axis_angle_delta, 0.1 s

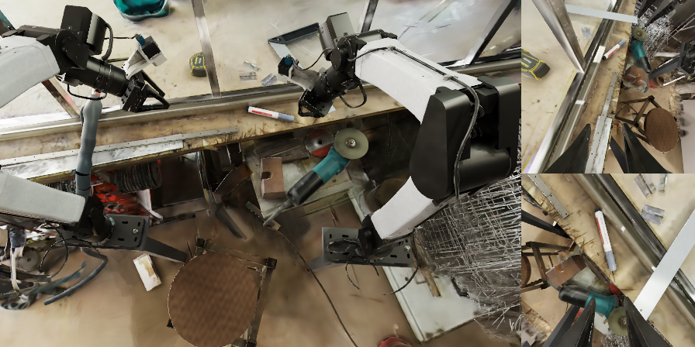R 325 -159 223, 15 32 -94, 90 -43 0, 39. L 290 186 271, 16 -65 -74, -84 -48 24, 43. Camera -101 -67 823, 37 2 -93, 6 -100 0

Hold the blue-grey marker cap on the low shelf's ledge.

right position: 1.4 2.2 -2.2; rotation: 0.11 -0.20 0.97 8.3; gripper: 3.8
left position: -0.1 -2.3 -0.8; rotation: -0.49 -0.12 -0.86 8.7; gripper: 4.2
